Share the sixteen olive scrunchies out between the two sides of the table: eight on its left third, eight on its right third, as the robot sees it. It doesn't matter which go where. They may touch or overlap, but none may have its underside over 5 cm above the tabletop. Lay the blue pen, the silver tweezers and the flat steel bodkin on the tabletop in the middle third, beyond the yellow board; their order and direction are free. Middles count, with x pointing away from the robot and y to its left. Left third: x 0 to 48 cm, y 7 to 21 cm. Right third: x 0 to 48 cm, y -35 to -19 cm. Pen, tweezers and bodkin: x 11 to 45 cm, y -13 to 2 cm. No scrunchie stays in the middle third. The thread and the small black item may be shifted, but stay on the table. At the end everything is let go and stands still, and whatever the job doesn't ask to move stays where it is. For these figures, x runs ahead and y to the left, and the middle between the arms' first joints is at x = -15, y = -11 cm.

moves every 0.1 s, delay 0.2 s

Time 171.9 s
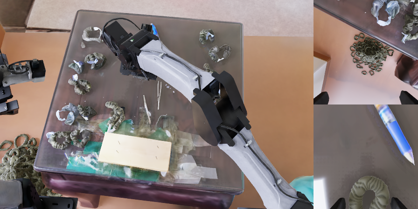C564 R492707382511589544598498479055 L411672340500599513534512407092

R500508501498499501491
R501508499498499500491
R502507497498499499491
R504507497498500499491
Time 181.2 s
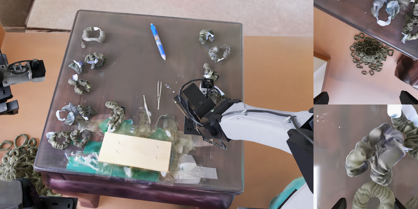C564 R532708338504590544600499491055 L411672340500599513534512407092

R501469498
R495451497
R487434500501501500500
R472443500502503501495
R464462493501505500495
R462481487499506498500
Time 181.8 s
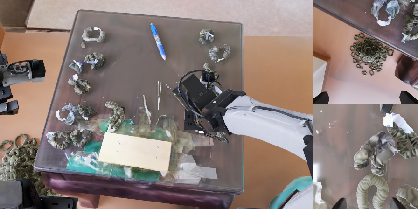C564 R529695339503590543600501492054 L411672340500599513534512407092

R479493490499507496500
R480494494500508496500
R475491496502509497500
R461489497503509498500
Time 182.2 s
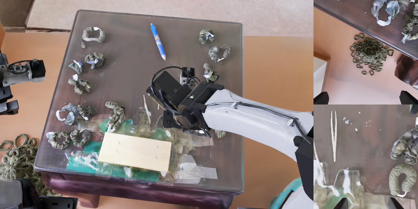C564 R516693335503592538599501490051 L411672340500599513534512407092

R471490498504507498500
R475491497503508497500
R474491497503509496500
R463491498503509496500
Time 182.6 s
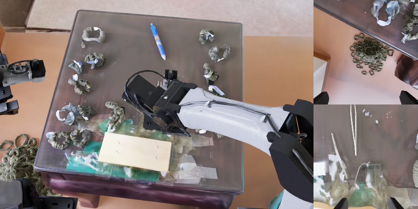C564 R506693333503593537599502487051 L411672340500599513534512407092

R473492496504507496500
R477493495503507496500
R477492495503508495500
R465492496503508496500
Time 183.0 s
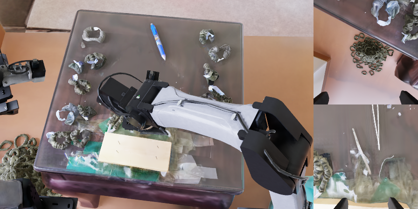C564 R494693332504593535598502483051 L411672340500599513534512407092

R475493494504506496500
R482494493503506495500
R487494494503507494500
R482493497503506495500
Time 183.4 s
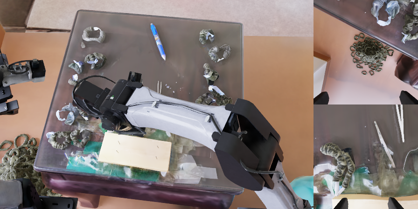C564 R481693331505594534598503478051 L411672340500599513534512407092

R485495495503505494500
R491495494503504494500
R498495495503504494500
R500495495503504494500
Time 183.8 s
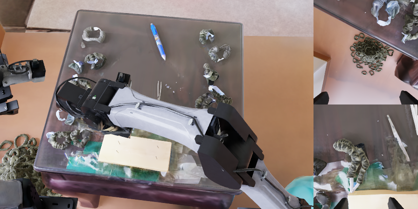C564 R474692331505594534597503476051 L411672340500599513534512407092

R499495496504503494500
R497496496504503495500
R497496495504502495500
R497496496504502495500
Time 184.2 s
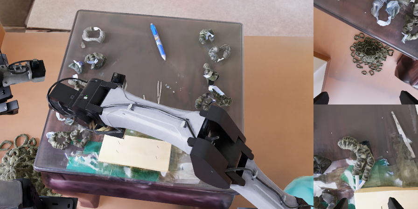C564 R472692331506594533596503474051 L411672340500599513534512407092

R497495497504503495500
R501496497504502495500
R505497497504502494500
R508497497503502494500
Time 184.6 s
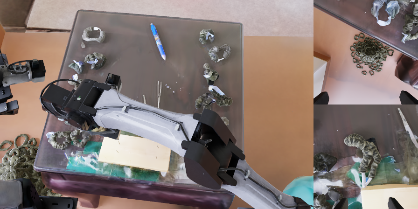C564 R468692331506594533596503473051 L411672340500599513534512407092

R506496497504502495500
R505496498504501496500
R504496498504501496500
R504496499504501496500
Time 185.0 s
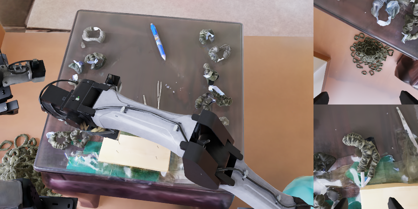C564 R469692330508594533596501472051 L411672340500599513534512407092

R503497500503501497500
R503499501502501498500
R503500502
hold
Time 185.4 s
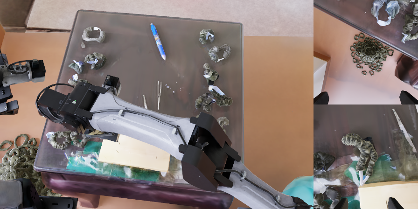C564 R470691329511593535596499472051 L411672340500599513534512407092

hold
hold
hold
R503504514504502499500
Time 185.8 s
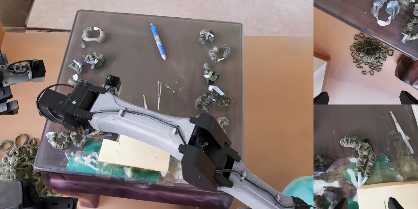C564 R470691330512593536596499471051 L411672340500599513534512407092

R507507527508504498500
R509515535511505497500
R510523541512506497500
R507532532509505498500
R502538520506503500500
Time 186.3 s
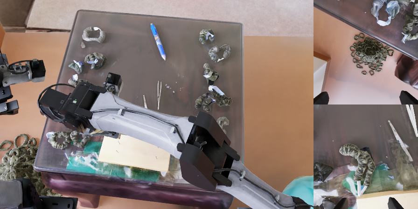C564 R473693335516589542595498469051 L411672340500599513534512407092

R497534510504501501500
R494527507503501503500
R494519508503501504500
R496516508503501503500
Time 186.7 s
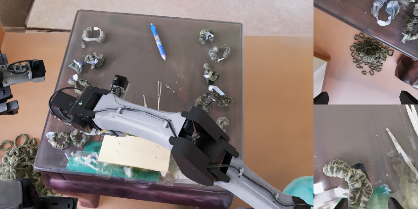C564 R475704339520587545594495467051 L411672340500599513534512407092

R498516508502500503500
R498515509502500502500
R500513508
R500509508
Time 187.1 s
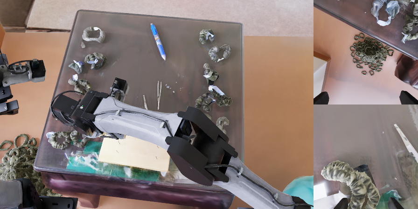C564 R474707340519587546594497466051 L411672340500599513534512407092

R502508507500501501495
R502508506500501500495
R503508506500500500491
R503508504500500500491
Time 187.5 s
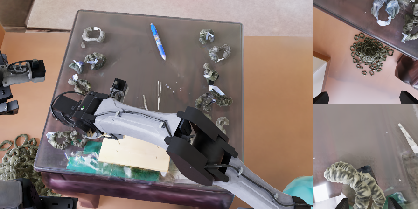C564 R473708341517586547594500466045 L411672340500599513534512407092

R504508503499500499491
R504508500497500499491
R504507499496500499491
R503507497496500499491
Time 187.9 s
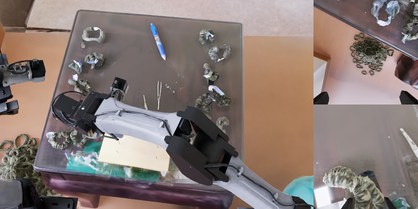C564 R473708342517585550594501466033 L411672340500599513534512407092

R503508496496500499491
R503507495496500499491
R503507495496499499491
R503508495496499499495
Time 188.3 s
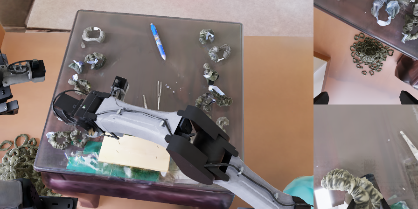C564 R473708343517585550594501466026 L411672340500599513534512407092

R503508495496500499495
R503507495496500499495
R503508495496500499506
R503497495496500499500
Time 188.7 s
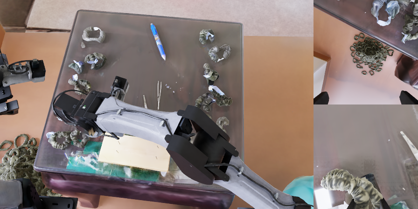C564 R473708343517585550594501466026 L411672340500599513534512407092

R503487495496500499500
R503472495496500499500
R503458495496500499500
R498451495
R498452494
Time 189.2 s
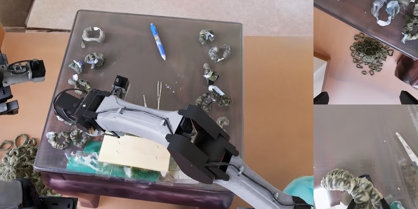C564 R475705343519586548594499465026 L411672340500599513534512407092

R500465492
R502476491497499499500
R502485491497499499500
R500488492
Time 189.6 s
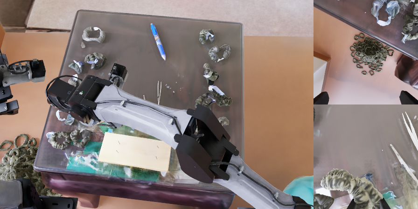C564 R474694344518586549594500465026 L411672340500599513534512407092

R498488493
R496487494
R496487494
R496487495
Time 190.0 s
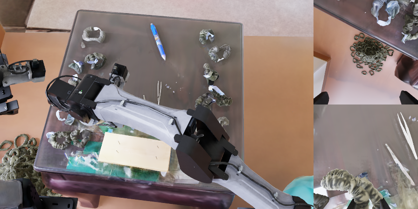C564 R475695343520586547594498465026 L411672340500599513534512407092

R495488495
R496490496
R497493496
R499497497
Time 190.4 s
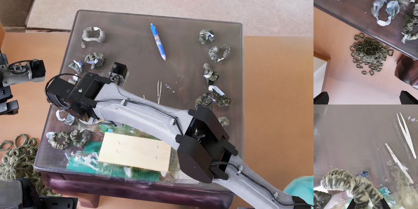C564 R474692343518586547594499465026 L411672340500599513534512407092

R499498499
R499498500
R499497500
R499497500
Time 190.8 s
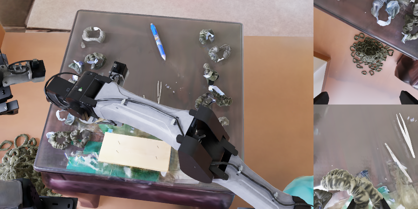C564 R475692343519587546594498465026 L411672340500599513534512407092

R499498500
R499498500
R499498500
R499498500
R499498500
R499498500
R499498500
R499498500
R499498500
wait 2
R512499496500494500500
R524500493500488500500
R533496491501482502500
R526489497503479507500
R514490501504481509500
R516495504503480508500
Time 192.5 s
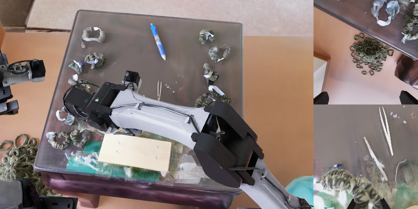C564 R488693335517587546597492479026 L411672340500599513534512407092

R521501504502479506500
R523501502501481504500
R522497502501480505500
R522496501502478506500
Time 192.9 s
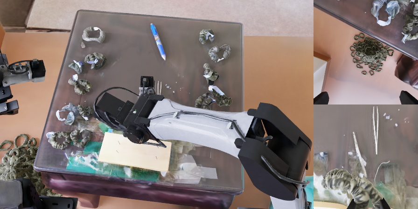C564 R499693331507588547600494497026 L411672340500599513534512407092

R522499499501480505500
R523498499502479504500
R523498498502478505500
R523500498501479504500
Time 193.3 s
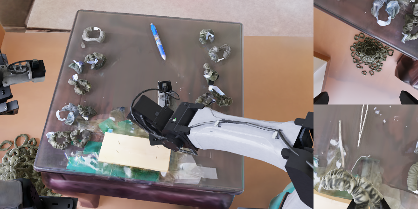C564 R511693328495588547598496518026 L411672340500599513534512407092

R524498497501479504500
R523498497502477504500
R522500495501478503500
R524501495501477503500
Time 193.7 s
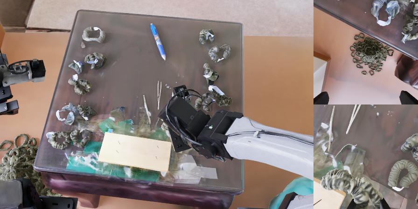C564 R523694325486588545593497536026 L411672340500599513534512407092

R524502494501476504500
R523503493501477503500
R513511495501480503500
R503519497501484503500
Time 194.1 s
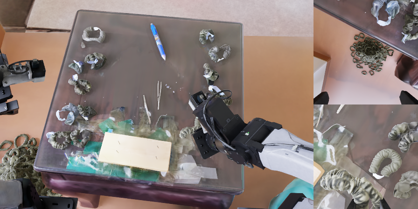C564 R535695322478588542586498551026 L411672340500599513534512407092

R500524498501487503500
R498520501502490504500
R495512506503493505500
R493510508503495505500
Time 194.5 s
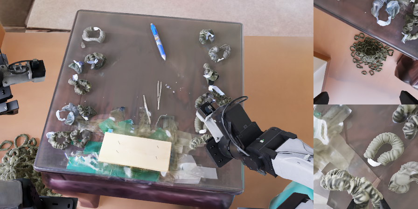C564 R538701319475589537580497559026 L411672340500599513534512407092

R492509508502497505500
R493511506501498504500
R493511506501498504500
R494511505501498504500
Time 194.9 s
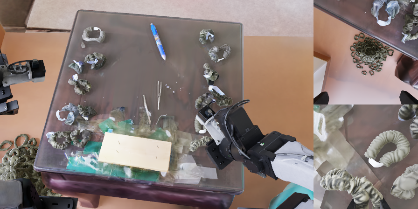C564 R538704319473588538579498562026 L411672340500599513534512407092

R494511505501499504500
R495508505501499504500
R494505506501499503522
R495502506501499503522
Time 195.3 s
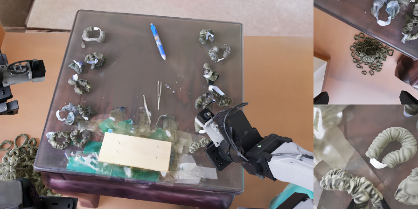C564 R538707319472588538578498562026 L411672340500599513534512407092

R495503505500499503513
R495502505500499503500
R496502504500499503500
R496501503
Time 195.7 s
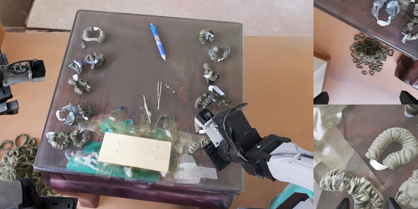C564 R537707320472588539578498562047 L411672340500599513534512407092

R497501502
R498501500
R500501500
hold
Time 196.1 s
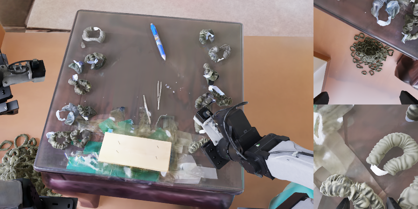C564 R536708321469587539578499563047 L411672340500599513534512407092

R501501499
hold
hold
R501486499
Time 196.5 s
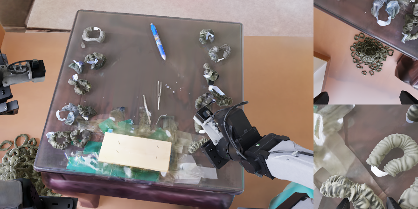C564 R536708321469587538578500563047 L411672340500599513534512407092

R501471499
R504452500499501499500
R505436504499502499500
R524441507495506496540
R545454503489509491540
R555471498485510489525
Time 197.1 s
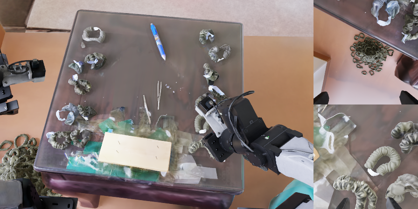C564 R537691325469585541579500561066 L411672340500599513534512407092

R551478494485508489505
R545481492485506491500
R542482494485506491500
R541481496486506492500
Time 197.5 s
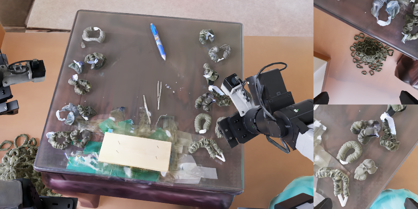C564 R554683328482592535588498548091 L411672340500599513534512407092

R540480497487506492500
R527485494490503494500
R525486493490502494500
R524487493490502494500
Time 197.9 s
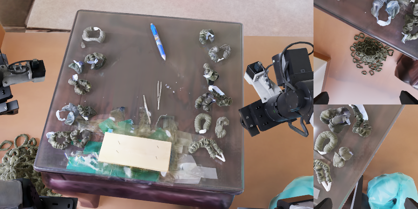C564 R566678330490596527592498540091 L411672340500599513534512407092

R527485496491504494500
R524485497493504494500
R520487495493503494500
R516490493494502494500
